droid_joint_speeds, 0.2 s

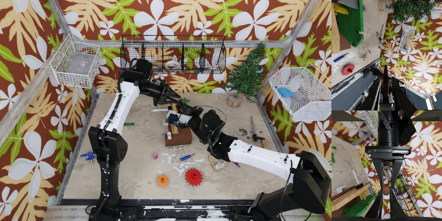R joints 48 86 58 30 18 -63, 359 21 334, 86 51 2, 23 -42 88, 13. L joints -16 119 132 -72 59 -48, 395 32 334, -1 -90 -44, 22 -43 88, 20. Camera -125 85 874, 64 -1 -77, -1 -100 0

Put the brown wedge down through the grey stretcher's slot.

[0.00, 0.00, 0.00, 0.00, 0.00, 0.00, 1.00, 0.28, 0.41, 0.90, -0.70, 0.07, 0.79, 0.80]
